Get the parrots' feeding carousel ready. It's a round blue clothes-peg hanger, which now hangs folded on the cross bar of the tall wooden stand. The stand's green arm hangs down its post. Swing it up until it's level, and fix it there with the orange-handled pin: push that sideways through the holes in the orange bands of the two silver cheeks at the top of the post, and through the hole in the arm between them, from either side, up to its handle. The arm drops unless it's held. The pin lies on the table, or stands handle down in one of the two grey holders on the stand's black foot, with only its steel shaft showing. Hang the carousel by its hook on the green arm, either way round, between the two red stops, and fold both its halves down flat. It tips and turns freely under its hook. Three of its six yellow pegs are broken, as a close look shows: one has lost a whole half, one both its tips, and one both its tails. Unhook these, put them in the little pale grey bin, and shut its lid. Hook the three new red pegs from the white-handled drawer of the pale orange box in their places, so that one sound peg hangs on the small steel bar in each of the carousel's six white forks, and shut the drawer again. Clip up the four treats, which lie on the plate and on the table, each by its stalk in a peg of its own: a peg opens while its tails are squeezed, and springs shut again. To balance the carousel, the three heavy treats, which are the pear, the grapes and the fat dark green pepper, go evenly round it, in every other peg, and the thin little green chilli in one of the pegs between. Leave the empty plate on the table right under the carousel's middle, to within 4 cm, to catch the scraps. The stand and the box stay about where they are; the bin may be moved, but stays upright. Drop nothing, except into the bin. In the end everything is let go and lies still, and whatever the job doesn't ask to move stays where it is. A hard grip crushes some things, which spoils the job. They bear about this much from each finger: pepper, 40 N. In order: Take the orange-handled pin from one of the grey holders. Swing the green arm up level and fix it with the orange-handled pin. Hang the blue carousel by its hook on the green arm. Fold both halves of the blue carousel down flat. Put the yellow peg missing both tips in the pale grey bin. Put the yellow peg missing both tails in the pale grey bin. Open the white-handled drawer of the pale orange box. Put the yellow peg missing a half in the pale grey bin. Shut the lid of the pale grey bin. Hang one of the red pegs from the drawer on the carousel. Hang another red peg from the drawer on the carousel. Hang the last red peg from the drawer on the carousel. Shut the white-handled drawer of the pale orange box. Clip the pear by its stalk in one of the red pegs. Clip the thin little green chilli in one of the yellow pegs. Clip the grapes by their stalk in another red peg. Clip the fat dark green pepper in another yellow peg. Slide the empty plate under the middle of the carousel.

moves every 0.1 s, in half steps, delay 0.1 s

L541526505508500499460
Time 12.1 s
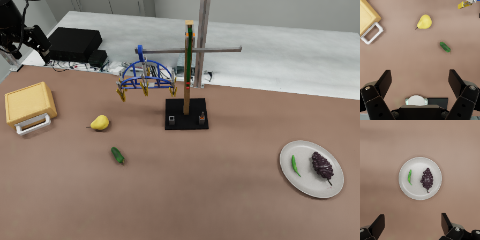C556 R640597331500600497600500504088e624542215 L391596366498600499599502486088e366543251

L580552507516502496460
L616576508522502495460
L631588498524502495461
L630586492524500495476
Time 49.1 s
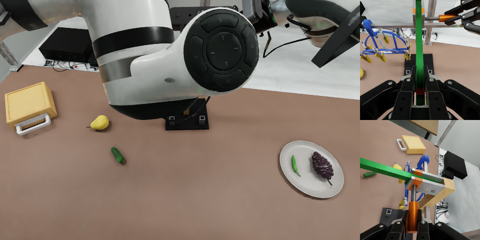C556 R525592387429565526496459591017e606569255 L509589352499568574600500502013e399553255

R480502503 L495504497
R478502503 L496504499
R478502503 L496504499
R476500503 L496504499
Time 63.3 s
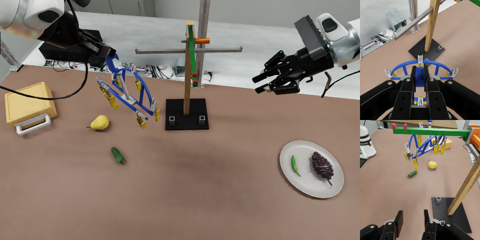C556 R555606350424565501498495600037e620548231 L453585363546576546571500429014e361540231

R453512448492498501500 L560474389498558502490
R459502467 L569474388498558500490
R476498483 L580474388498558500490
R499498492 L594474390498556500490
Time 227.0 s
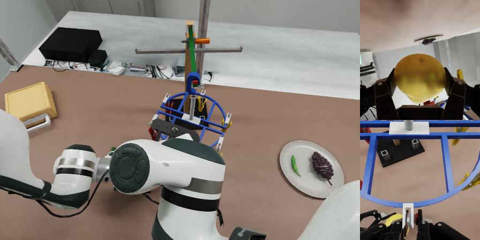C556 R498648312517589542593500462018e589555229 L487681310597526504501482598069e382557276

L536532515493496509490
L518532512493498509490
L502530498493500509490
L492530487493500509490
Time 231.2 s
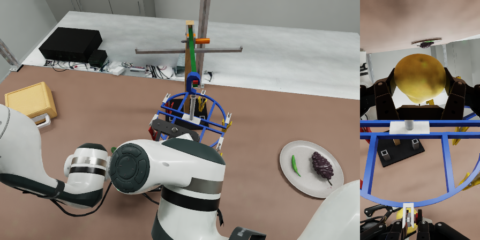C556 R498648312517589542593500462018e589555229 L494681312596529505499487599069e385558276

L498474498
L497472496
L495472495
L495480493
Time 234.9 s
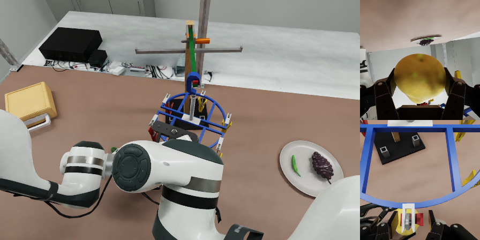C556 R497652312517590540593499463052e588557231 L494676312595529505499487599069e384555272

R511536509 L519524522
R513536508 L521528523
R514534510508502499500 L521526521
R514534512508502499500 L521524517
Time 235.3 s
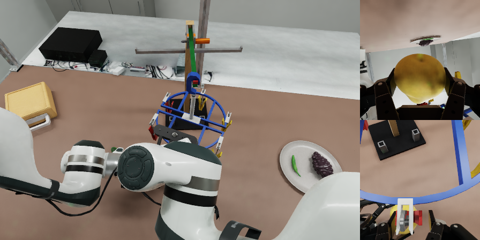C556 R497658312516591539593499464052e587558233 L494677313595529505499487599069e384556273

R514524510508502499500 L518520514
R512514511508502499500 L517518510
R511504509510502499500 L515516510
R511498509510502499500 L515516510
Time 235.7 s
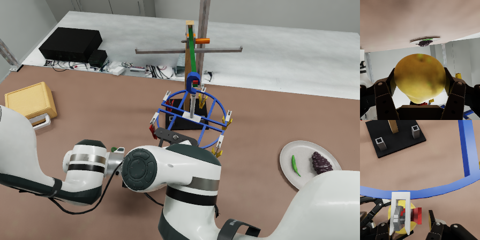C556 R498661313516591538593498464052e587559234 L494678314596529505499487599069e385557274

R511498509510504499500 L515514508
R511498507510504499500 L511514507
R511498505508502499500 L506510503
R508498501 L502506500
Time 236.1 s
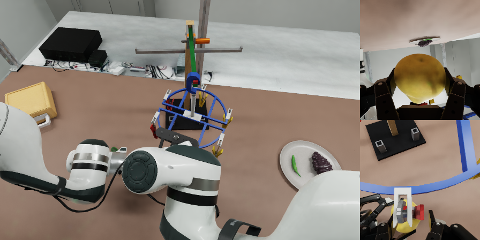C556 R498662314517590540593499463052e587559234 L496679315596528505499488599069e386558276

R506494499
R504492497
R504490497 L496498499
R504492497 L496498499
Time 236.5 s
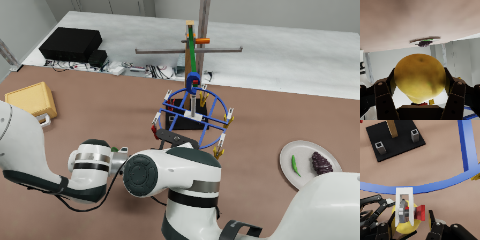C556 R499662314517589542593500463052e587559234 L497680315596529504499487599069e386559277

R504496497 L498496498
L498496498
L498494498
L498494500
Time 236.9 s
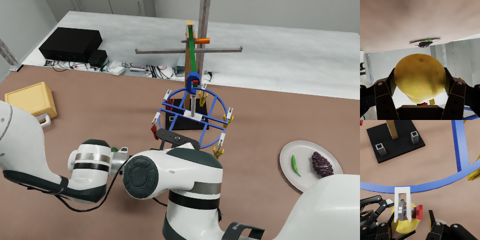C556 R499661314517589542593500463052e587558233 L496681315596529504499487599069e386559277

L498494500
L498494500
L498494498
L498496498
L497498496
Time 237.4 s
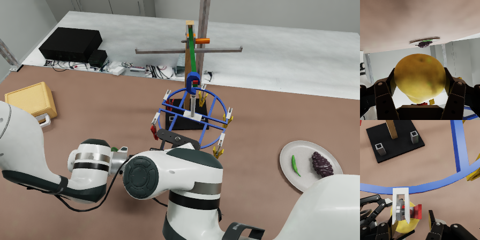C556 R499661313517589542593500463052e587558233 L497680316596529505499486599069e386559277

L497500496
L497500496
L497500496
R498500500498500500460 L497500496498500500519
R498500500498500500460 L498500498498500500519
R498500500498500500460 L500498500498500500519
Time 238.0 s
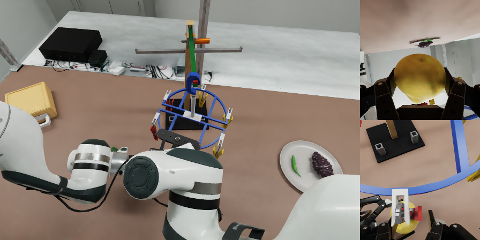C556 R499661313517589542593500463042e587558233 L496680315595530504500486599072e386559276

R498500500498500500466 L500498500498500500512
R498500500498500500480
R498500500498500500480
R498500500498500500481
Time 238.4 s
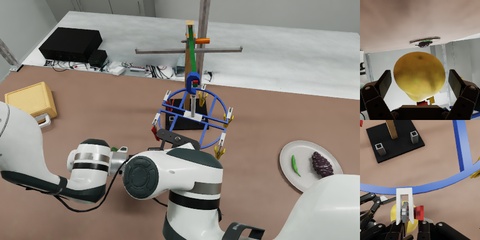C556 R499661313517589542593500463020e587558233 L496680315595529505499487599088e386558276

hold
hold
hold
hold
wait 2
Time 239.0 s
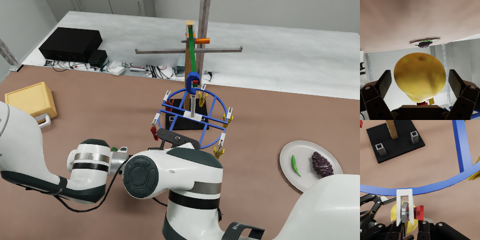C556 R499661314517589542593500463020e587558233 L496680315595530505499487599088e386558276

hold
hold
L463488497
L427478496
L392462505508504499460
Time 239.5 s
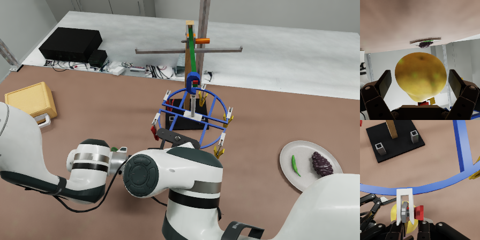C556 R499661314517589542593500463020e587558233 L495680315595530504500487599088e385557275

L368448512516506496460
L378442525527512494462
L397442532535518493479
L426448536543524492494
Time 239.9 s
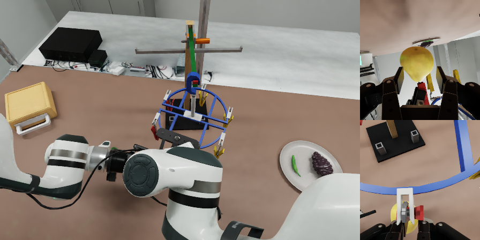C556 R499661314517589542593500463020e587558233 L478675317595531501505480598051e378552270

L445456540547526492500
L459464540549526491500
L465468543551528491500
R516500496500486500490 L472468544551528491500
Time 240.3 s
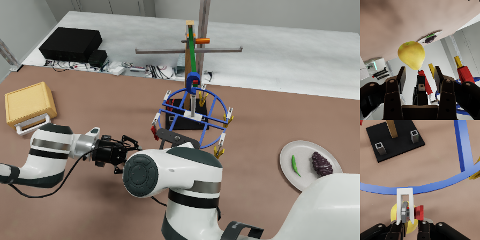C556 R499661314517589541593499463020e587558233 L468669322595531495518459590048e374549266

R531500494500470500490 L474468548551528489500
R545500490502456502490 L478468545551528489500
R563496485505450503490 L478470545551528489500
R574492482506448501490 L482472543551530489500
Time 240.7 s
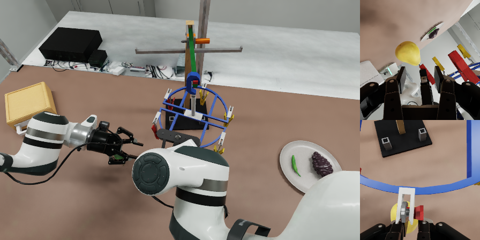C556 R500662314511590541597499476020e590557233 L463665327594532489529439574048e372549267

R580488479506446501490 L484474543551530489500
R580486481506446499490 L486476542551530489500
R578486483506446499490 L486478542549530489500
R575488486506448501490 L487480540549532489500
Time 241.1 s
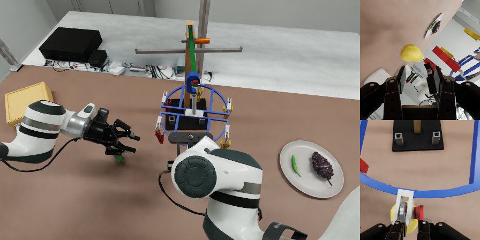C556 R508663315499590543600500504020e598551228 L460661332592534483538423552048e371549267

R571488488504448501490 L489482540549532489500
R569490491504448501490 L491484540549532489500
R568488495504450501490 L491486540547532490500
R564488499504450501490 L493488539547534490500
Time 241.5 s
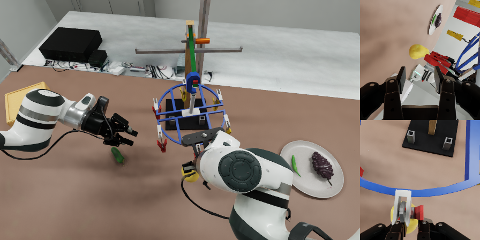C556 R516663316487590541595500531020e604548225 L458658336590539478544414526048e370549268

R563488502504450501490 L493490539547534490500
R555488503506454501490 L497492537541532488500
R549488503506460501490 L498496533537530489500
R543488502506466501490 L498500531533528489500
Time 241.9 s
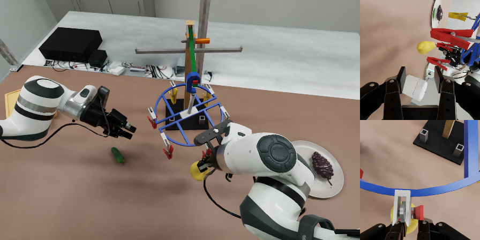C556 R524662319476591535584502555020e608546223 L457655339586544474545411499048e370549268

R539488505506468501490 L498502531531526490500
R540488509508468501490 L500502530531526490500
R540490513508468501490 L500500528531528490500
R543492520508462499490 L502498530535532491500
